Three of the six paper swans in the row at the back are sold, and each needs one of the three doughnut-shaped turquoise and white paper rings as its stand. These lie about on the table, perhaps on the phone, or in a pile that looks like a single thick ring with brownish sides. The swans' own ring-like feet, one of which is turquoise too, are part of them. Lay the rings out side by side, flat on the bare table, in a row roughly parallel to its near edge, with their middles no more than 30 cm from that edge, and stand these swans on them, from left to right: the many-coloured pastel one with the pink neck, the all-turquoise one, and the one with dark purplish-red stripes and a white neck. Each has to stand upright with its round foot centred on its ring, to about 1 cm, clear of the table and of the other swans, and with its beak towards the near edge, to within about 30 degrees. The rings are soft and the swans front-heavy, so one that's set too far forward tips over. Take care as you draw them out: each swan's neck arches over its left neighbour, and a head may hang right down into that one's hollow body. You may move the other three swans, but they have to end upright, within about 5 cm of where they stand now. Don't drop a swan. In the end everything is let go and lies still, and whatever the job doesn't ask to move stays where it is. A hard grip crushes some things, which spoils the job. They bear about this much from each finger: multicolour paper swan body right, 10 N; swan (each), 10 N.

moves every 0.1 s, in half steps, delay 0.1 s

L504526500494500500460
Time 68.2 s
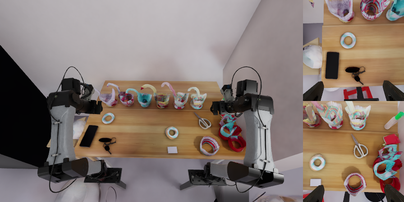C551 R591640354499587550600500503092 L417643354502588547600499496093

L506552500490500498460
L508584508488500497474
L511598517490500500491
L513610525492500500500
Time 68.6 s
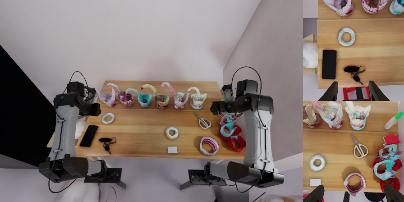C551 R591640354499587550600500503092 L418654356504591541600498495047

L510616533494498502500
L506620538496496502500
L506626544494496502500
L506630544492496502500
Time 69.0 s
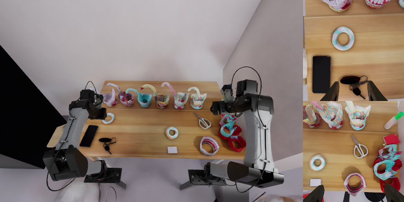C551 R591640354499587550600500503092 L419674363504592540600498495045

L506632544492496502500
L504620546494496502500
L504610546496496502500
L501580552506496502500
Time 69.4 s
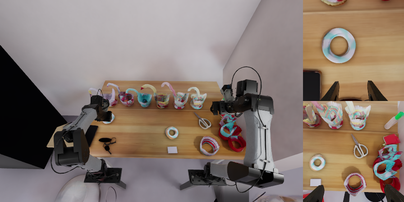C551 R591640354499587550600500503092 L420696372503593538600499496045

L499558556512496503500
L498528536510496502500
L501514514
L502506502
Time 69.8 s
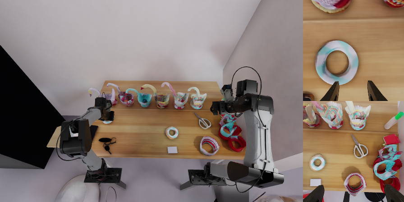C551 R591640354499587550600500503092 L419705379502590543600500497045

L502502504
L502502504
L502502504
L502502502
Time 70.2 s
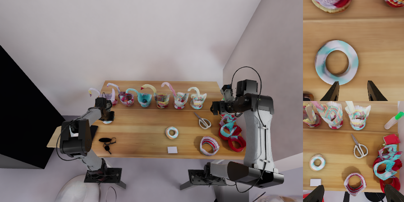C551 R591640354499587550600500503092 L420705380501590543600500497045

hold
hold
hold
L502522502496500498500
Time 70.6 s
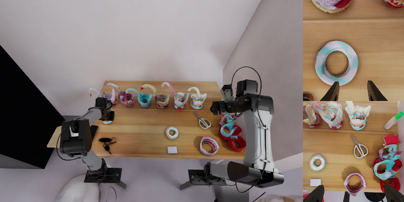C551 R591640354499587550600500503092 L420705380501590543600500498045

L502542502492500498500
L502560508492500498500
L503562514
L503548520
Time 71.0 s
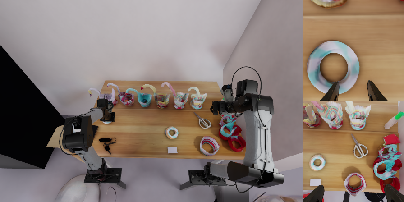C551 R591640354499587550600500503092 L420713381501591541600500498045

L503534520500500500500
L501516520504500500500
L501504522506500500500
L499504512
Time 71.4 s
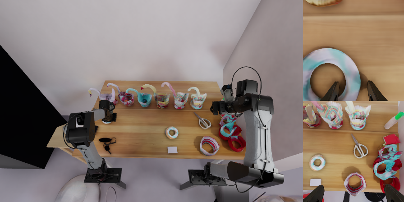C551 R591640354499587550600500503092 L420718385501591542600500498045

L500506506
L500504504
L500504504
L500506504
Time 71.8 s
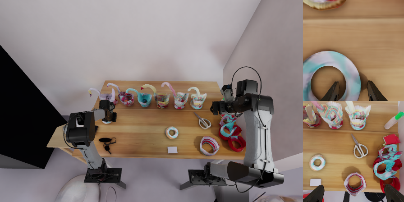C551 R591640354499587550600500503092 L420718385500590543600501498045

L500504504
L500504504
L500504504
L500504504500500498469
L500504504500500498469
L502488508502500498486
L499470514506502498500
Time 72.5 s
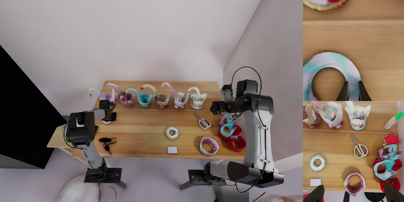C551 R591640354499587550600500503092 L419718386500590544600501498017

L501458514506502500500
L503446512508502500500
L504442506508502500500
L506440502508502498500
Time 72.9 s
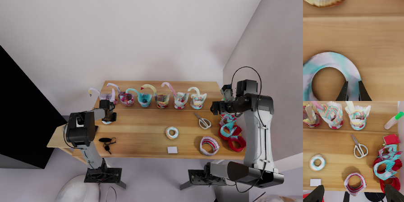C551 R591640354499587550600500503092 L420718384500592540600501498017

L506438504510502498500
L506440506510500498500
L504446508510500500500
L504450510510500500500
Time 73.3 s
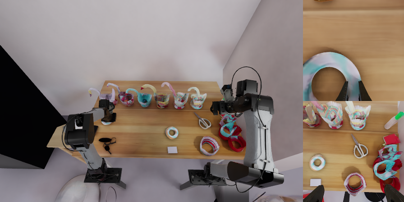C551 R591640354499587550600500503092 L420715381500592538600500498017

L503452514512500501500
L503452518514502499500
L501452518514502499500
L501454518512502499500
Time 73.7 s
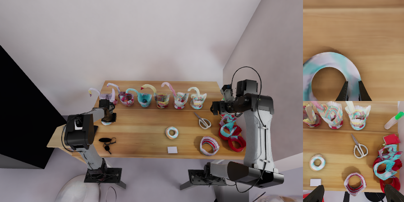C551 R591640354499587550600500503092 L421715381501593538600500498017

L501456518512500501500
L499456518514500501500
L499460520512500501500
L499472516508500500500
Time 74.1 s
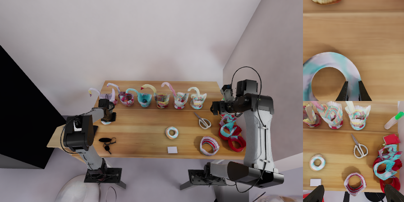C551 R591640354499587550600500503092 L421712381500592540600500498017

L500486510
L500496502
hold
hold
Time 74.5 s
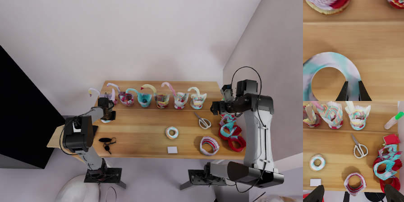C551 R591640354499587550600500503092 L421710383500591542600501498017

L509500472500502498500
L517500445500504498500
L531514403498506498500
L542534380496506496500
L536560386492500496500
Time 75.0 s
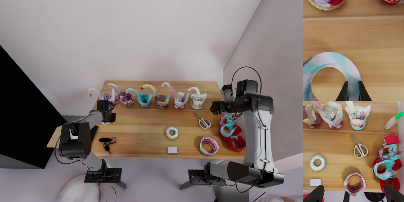C551 R591640354499587550600500503092 L423706375501589546600501496017

L527574403488496497500
L513574443492492498500
L503564470498492498500
L497546482498494500500
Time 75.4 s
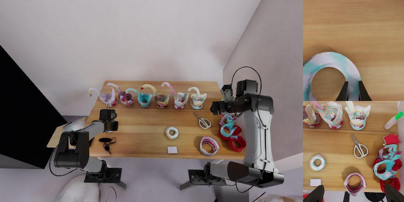C551 R591640354499587550600500503092 L429712365504588548600498496017

L495544472488496501500
L496546466486496503500
L496542468486498503500
L496542468486498501500
